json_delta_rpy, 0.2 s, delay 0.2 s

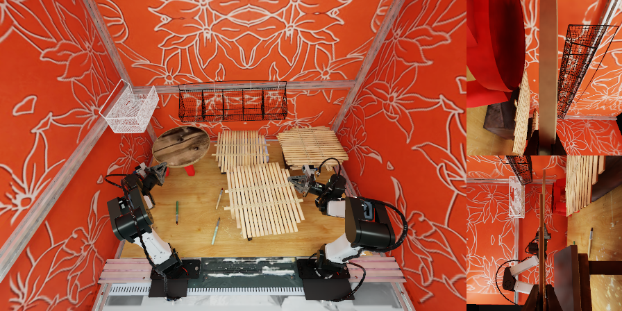R 317 -197 190, 42 91 0, 2 -1 -100, 6. L 414 394 193, 91 -43 0, 1 1 100, 9. Camera -159 35 909, 66 2 -75, 0 -100 -3

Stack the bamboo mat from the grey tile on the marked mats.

{"right": {"position": {"x": 0.6, "y": 0.0, "z": -0.7}, "grip": 0.00}, "left": {"position": {"x": 1.4, "y": 5.2, "z": -16.9}, "rotation": {"roll": 0.1, "pitch": 0.1, "yaw": 0.9}, "grip": 0.00}}
